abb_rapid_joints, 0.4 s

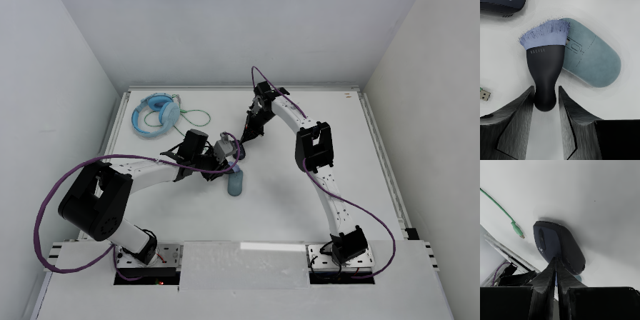R joints 21 158 143 -65 -37 35, 438 7 40, -10 61 -78, -17 -79 -59, 0. L joints -29 91 43 -2 22 24, 291 88 59, 34 -61 -71, -87 -49 1, 25. Camera -110 13 856, 49 0 -87, 0 -100 0
T_ROB_R: MoveAbsJ [20.9,157.5,143.3,-64.7,-37.4,34.5], vmax, fine, tool0;
T_ROB_R: g_MoveTo 0.0;
T_ROB_L: MoveAbsJ [-29.5,90.9,42.8,-1.9,21.7,24.0], vmax, fine, tool0;
T_ROB_L: g_MoveTo 25.3;

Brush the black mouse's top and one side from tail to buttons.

T_ROB_R: MoveAbsJ [21.5,159.4,142.4,-65.2,-33.5,34.0], vmax, fine, tool0;
T_ROB_L: MoveAbsJ [-29.0,90.6,44.8,-2.1,21.0,24.4], vmax, fine, tool0;
T_ROB_L: g_MoveTo 0.0;
